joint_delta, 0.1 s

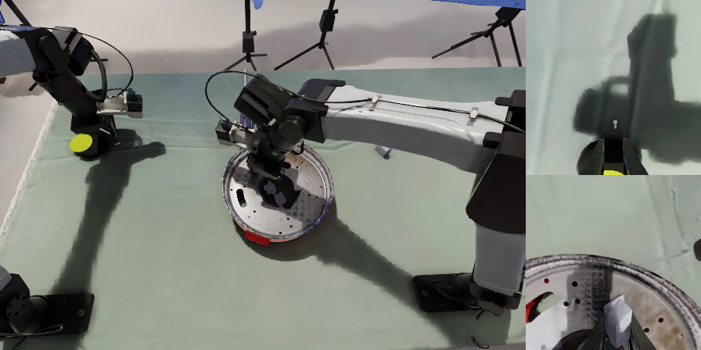R joints 55 126 104 -49 -5 -13, 280 -6 62, 12 31 -94, 93 -36 -1, 21. L joints -9 119 93 -62 7 70, 392 345 46, 0 -12 -99, -98 -19 2, 18. Camera -9 12 589, 45 -5 -89, -5 -100 3

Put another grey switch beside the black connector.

R489421464492504507479 L433437520447500496501
